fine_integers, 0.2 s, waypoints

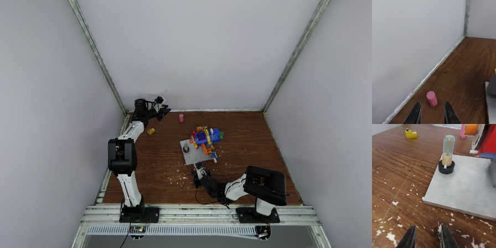R 222 14 54, 78 48 -40, 50 -86 -5, 32. L 550 180 250, 60 -77 -22, -80 -57 -18, 29. Camera -130 49 910, 64 2 -77, 0 -100 -2
22210,1376,5396,-23147,-5839,-14977,3160,54962,17969,24956,18478,-11230,16177,2880

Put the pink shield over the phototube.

22211,1381,5405,-23081,-5920,-14855,3072,57220,19592,20509,18377,-10993,15778,2785
